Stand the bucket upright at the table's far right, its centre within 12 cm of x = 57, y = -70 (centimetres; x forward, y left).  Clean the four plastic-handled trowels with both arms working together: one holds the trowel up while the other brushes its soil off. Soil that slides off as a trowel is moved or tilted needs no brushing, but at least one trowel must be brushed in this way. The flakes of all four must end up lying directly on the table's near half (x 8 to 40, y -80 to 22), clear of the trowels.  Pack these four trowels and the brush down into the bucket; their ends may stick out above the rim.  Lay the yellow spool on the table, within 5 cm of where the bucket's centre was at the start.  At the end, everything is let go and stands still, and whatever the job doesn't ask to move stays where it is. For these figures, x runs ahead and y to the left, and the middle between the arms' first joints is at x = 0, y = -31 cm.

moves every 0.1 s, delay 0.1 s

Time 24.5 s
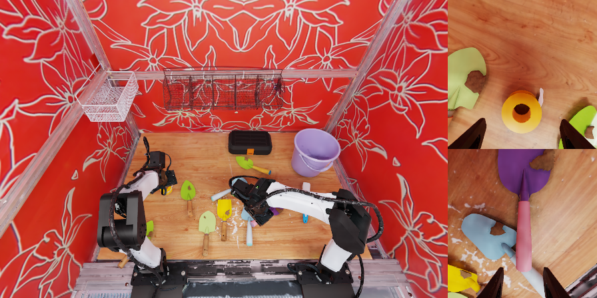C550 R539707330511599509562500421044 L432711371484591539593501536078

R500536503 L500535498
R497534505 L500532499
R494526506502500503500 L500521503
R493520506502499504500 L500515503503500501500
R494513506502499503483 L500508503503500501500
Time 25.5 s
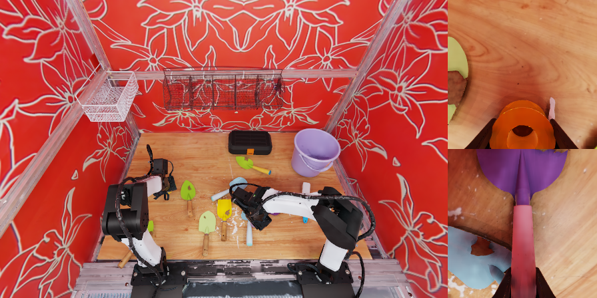C550 R539720330511599509562500421023 L432722372484591539593500536055

R500500502500499500477 L501491496499500500487
R501498501500499501477 L501482496499500500487
R504490501500499501477 L508470502499504500490
R507483501 L515459511501507500490
R507472499 L525462522502512500490
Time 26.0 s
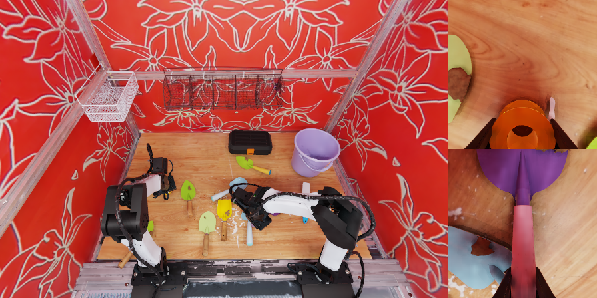C550 R540719330511599509562500421023 L432719372484591538593501536055

R505464498500499502490 L535472524501517500490
R502460497499499503490 L538484521498518500490
R495462490497498506490 L539496520496519500490
R492467482494497508490 L538502521496519500490
R490470475492497509490 L540502522497520499490
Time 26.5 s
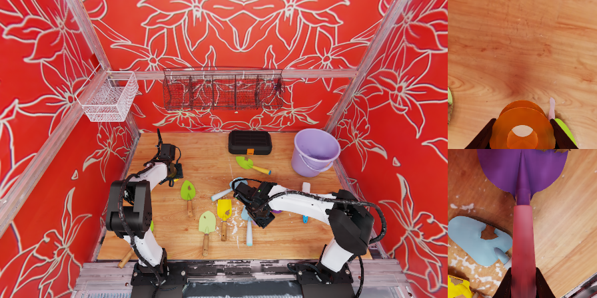C550 R540709328508599507562501421023 L443710383491590543598501519055

R491477481494497507490 L529500515498515499490
R487478477494497510490 L530500516499515499490
R483479473492497512490 L532502518499516500490
R480477467490497515490 L540503524499519500490
R484481475492498512490 L532503517499516499490
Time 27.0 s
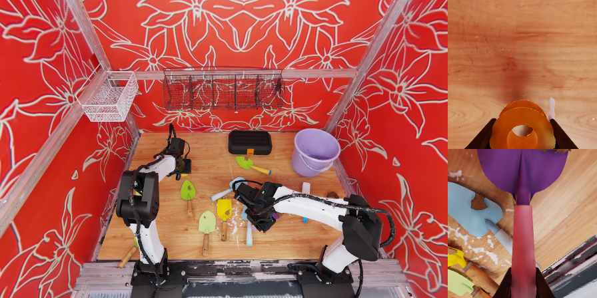C550 R536703320498600497565499424023 L454711392498591542600501500055

R484482474492499512490 L532503516499516499490
R483481471491499513490 L533504516499517499490
R481479467489498514490 L538505522499518500490
R485474471486498518490 L543507522499520500490
R490472477484499520490 L545508521499521499490
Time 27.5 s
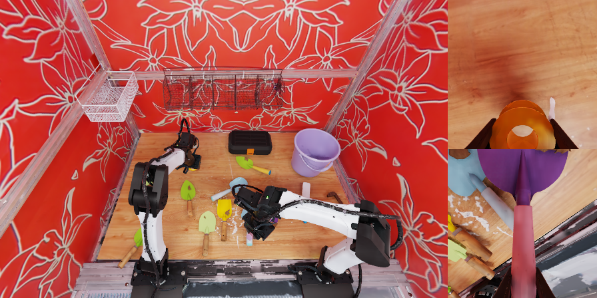C550 R530698309484598485568500426023 L465713402506591542598502482055

R494477484487499516490 L532506512499516499490
R502475495487499517490 L524509507499512499490
R508473503485498519490 L519511503499510499490
R515470510483498522490 L517516504499508499490
R518467509482496524490 L515521503500507499490
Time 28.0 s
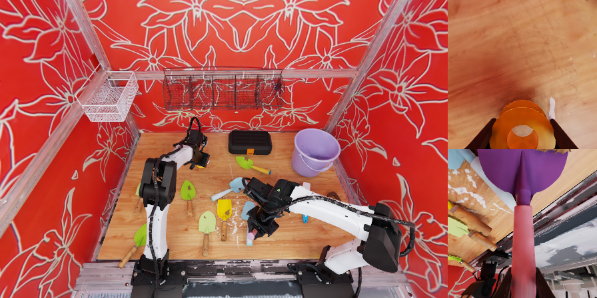C550 R531691309466589470565499424023 L474717408512591539594501467055

R517468506482494525490 L512520502500505499490
R515468506483493525490 L510518502501504499490
R508473504487493521490 L509514500501504498490
R504478501490493518490 L509511499500503498490
R500482496495494514490 L508510497500503499525
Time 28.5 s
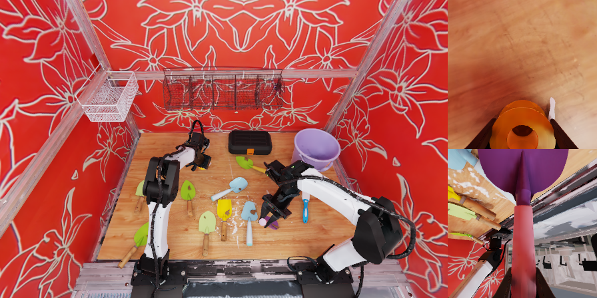C550 R539684316449572453565496424023 L475722409514591540594502465055

R498484495497496510490 L507509496499503499525
R497486496498498508490 L507499495499503499518
R496488498499499506490 L507489495498503499500
R496489500499500506490 L507488495498503499500
R496490500499500505490 L508481497499503499500
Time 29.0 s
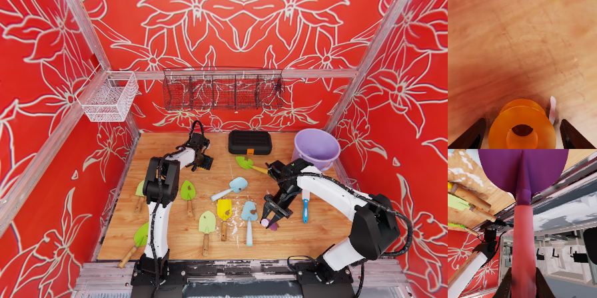C550 R540683314447567448568498427023 L475723409514591539593501464078

R497491500499500504490 L508476498500503499500
R498494500 L508473498501503499500
R499497500 L508472498501503499500
L508472498502503499500
L508471499502503498500
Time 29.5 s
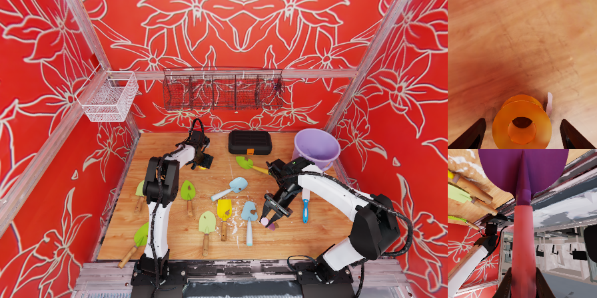C550 R539680314444565448569500427023 L475720409513592537593501464078

L508470499503503498500
L508468500503503498500
L508467500504502498500
L508469500504502498500
L508473499504502498500
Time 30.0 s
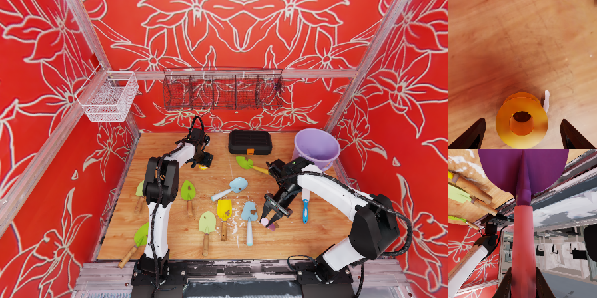C550 R539680314444564448569500427023 L475717409513592536593501464078

L508476500503502498500
L508478500503502498500
L508478501504502498500
L508479500504502498500
L507481500503502498500
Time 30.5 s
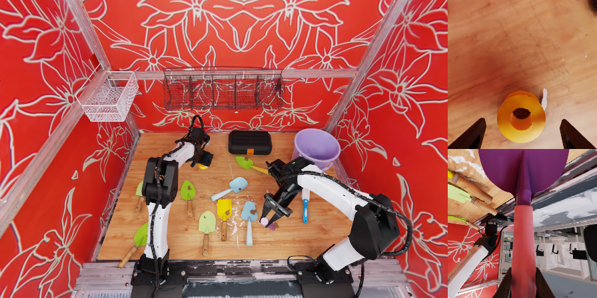C550 R539680314444564448569500427023 L476715408513592536593501464078

L505486500502502498500
L502494500
hold
L499503499
L499503500
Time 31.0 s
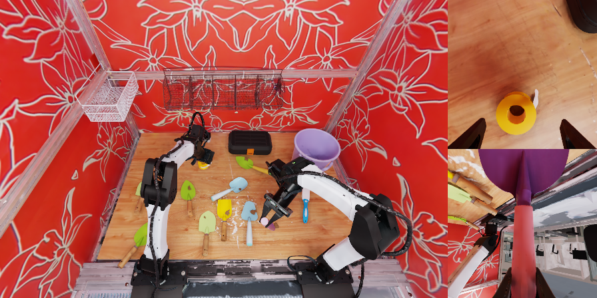C550 R539680314444564448569500427023 L478710409516591539593500462078

L499503500
L499503501
L499503501
L499502501
L500503500
L500503500
L500502500
L500503500
L500502500
L500502500
L500502500
L500502500
L500502500
L500502500
R503500502503499500490 L500502500
R506500504505497499490 L500502500
R513500510511494497490 L499502500
R519499514515490495490 L499502500
R525501516518486492490
R529502516519484491490
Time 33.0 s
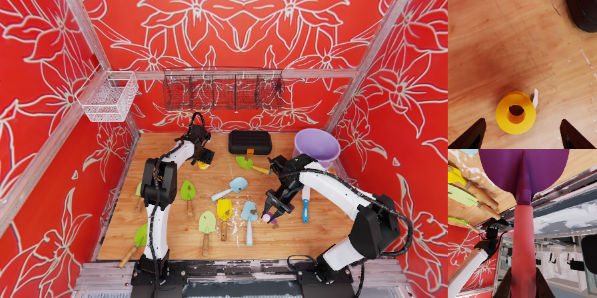C550 R542679319448572453572507431023 L478710408516591539592500462078

R533504517520482490490 L500502500
R535505517520482489490
R535504519520481489490
R535503519521480489490
R536501521521479488490
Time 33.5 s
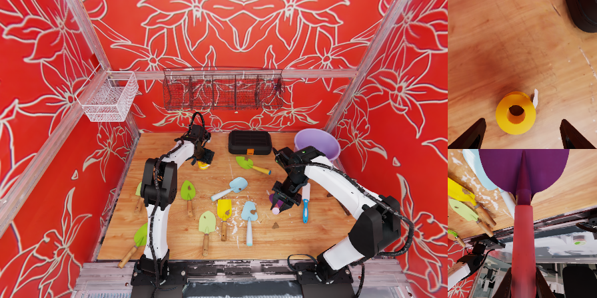C550 R551680327464587466584515448023 L478710409516591539592500462078

R536499522521479488490
R537494523521479488490
R538492524520478488490 L500502500
R539488525520477487490
R539485525520477487490
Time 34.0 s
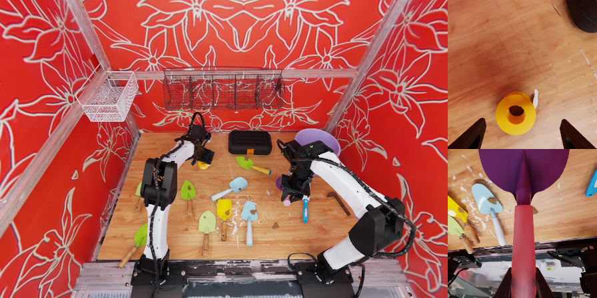C550 R563679336481596481595513471023 L478710409516591539592500462078

R540482526519476486490
R541480527518476486490
R530484519514481489490
R530484519512482488490
R532483520511481487490
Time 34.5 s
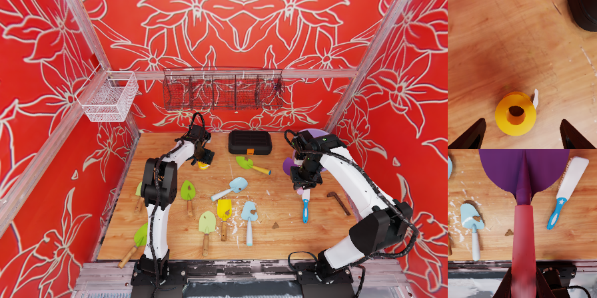C550 R575674346497600498600503495023 L478711409516591538592500462078

R529483519511484489490
R532483522509483488490
R533485523507482487490
R532485524507483487490
R535486525506483486490
